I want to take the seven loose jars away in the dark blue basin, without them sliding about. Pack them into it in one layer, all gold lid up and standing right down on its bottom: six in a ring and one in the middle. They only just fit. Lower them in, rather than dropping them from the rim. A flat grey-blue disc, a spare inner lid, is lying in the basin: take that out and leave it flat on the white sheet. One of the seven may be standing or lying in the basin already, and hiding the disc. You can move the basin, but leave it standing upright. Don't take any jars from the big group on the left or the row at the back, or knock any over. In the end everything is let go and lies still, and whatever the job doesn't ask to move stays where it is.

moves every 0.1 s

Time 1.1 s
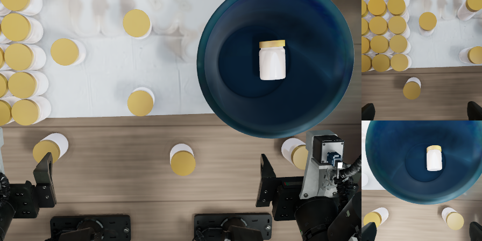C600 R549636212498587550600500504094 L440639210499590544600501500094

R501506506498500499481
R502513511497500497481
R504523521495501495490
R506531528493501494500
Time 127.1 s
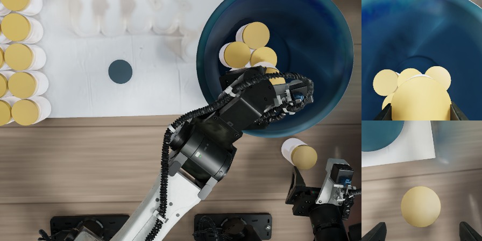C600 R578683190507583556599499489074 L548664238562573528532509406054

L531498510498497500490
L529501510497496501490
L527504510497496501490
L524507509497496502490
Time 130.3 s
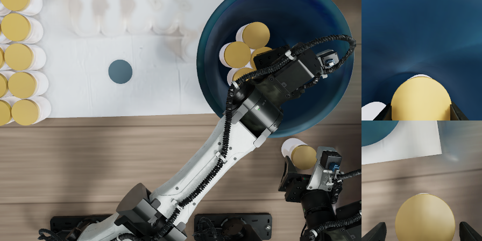C600 R577694193505584555599501489074 L565691246551583524538503408054

R502499502 L498503498
L498503498
L498503498
L498503498
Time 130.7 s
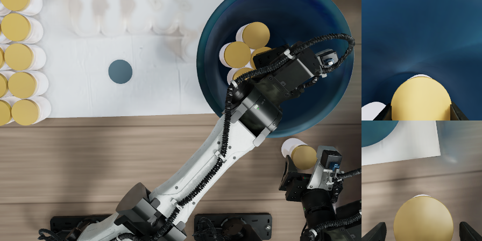C600 R577694193506583555599500489074 L565691246552582523538502408054

L499503498
L499503498
L499502498
L499501498
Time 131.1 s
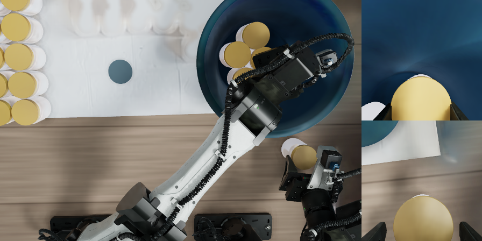C600 R577694193506583555599500489074 L565691245552583522537502407054

hold
hold
R500499500500500500469 L499501499500500500514
R500499500500500500469 L499501499500499500512
R500499500500500500484 L499501499500499500509
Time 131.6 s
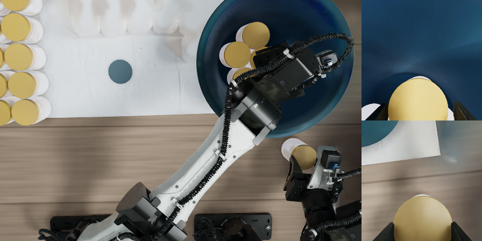C600 R577694193506583555599500489054 L565692245553582522537501407066

R500499500500500500490 L497500500
R500499500500500500490 L497499499
R500499500500500500490 L496499499
R499490500 L496491499
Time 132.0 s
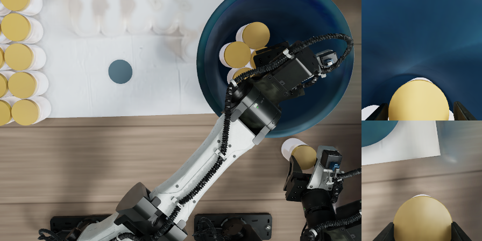C600 R577694193506583555599500489054 L566692245553582522537502407066

R499482500 L496482499500499501500
R498465501 L488469499
R498451503500501498490 L482457500501500499500
R495438504500502497490 L470445502502501498509
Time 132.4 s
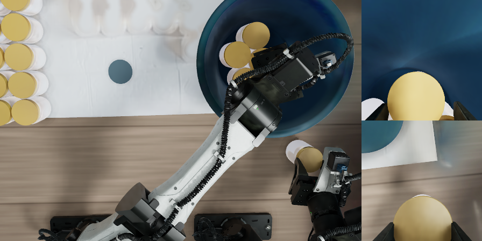C600 R578685194507584554600498490054 L563690244550584520537500407067

R491432503498503498490 L459431504502501497509
R488431501497505499490 L451425501503503497506
R489454497497506501490 L467438500504503496500
R489459495495507503490 L468441494504506497500
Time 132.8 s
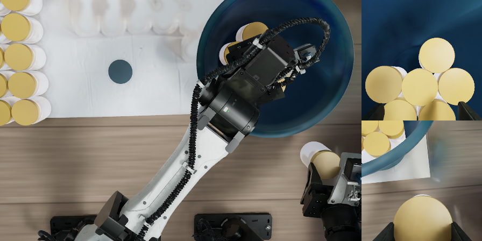C600 R576664198512583555599492491054 L548676246549585520539499408074

R489465495493508504490 L471450490503507498500
R490456501495507502490 L468452488502507498500
R491455503497507500490 L466448490504506497500
R490460505497508501490 L463447491505506497500
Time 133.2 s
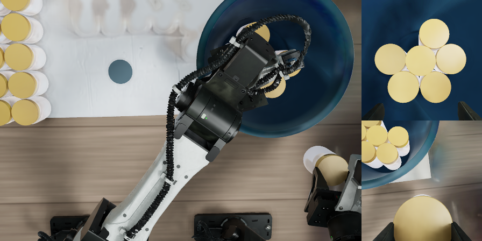C600 R573650200513585552599491489054 L538669243547587516536498407074

R488464508497508502490 L463451488505507497500
R488465512498508502490 L464458486504507498500
R486472518500508502490 L463469485503508499500
R485478524501509502490 L462476484502508500500
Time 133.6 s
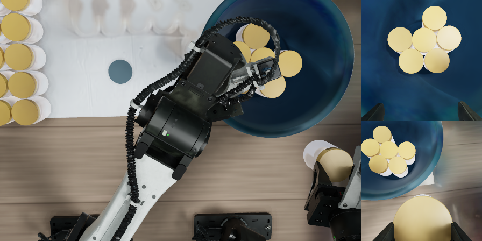C600 R567639207513585551599492488054 L525660241546587516533499406074

R484484527502509503490 L462480484502508500500
R486490532503510503490 L463485485502507499500
R487494534505510503490 L464489485503507499500
R487497537506510502490 L465492486504507499500
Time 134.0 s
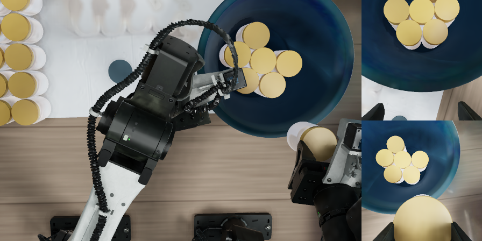C600 R559639216510587549599496487054 L512661237543590511530497405074

R489501541508510501490 L467495489505508498500
R490504544510509501490 L469498491505508498500
R491508543511509501490 L471499494506508497500
R493518539509509501490 L474499496507508497500
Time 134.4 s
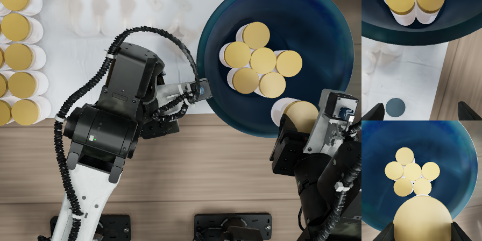C600 R553643226510585551599498484054 L499667232540591506527494404074

R495527536507508501490 L475499498508507497500
R497529534506508500490 L476498499509507497500
R500517528507507500490 L486493502509506496500
R502513526507506499490 L489492504509506496500
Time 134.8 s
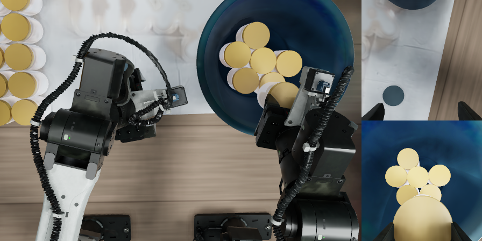C600 R550654233510586550598500481054 L490671229539592504524494403074

R504511524508506499490 L492492505509506496500
R504514523506505499490 L491494503508505496500
R503515521505505499490 L491492503508504496500
R503510519505505499490 L495490504508504496500
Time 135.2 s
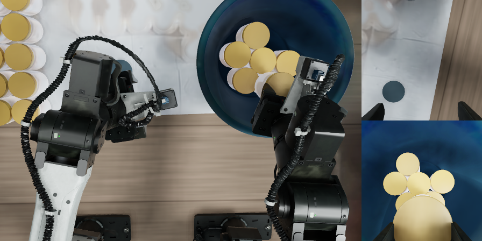C600 R550659236511586550598500479054 L486674228539592504522495402074

R504506517506504499490 L497488505508504496500
R505504515506504499490 L498488505507504496500
R506505515505504499490 L498489504507503496500
R506506514504504499490 L497489504507503496500
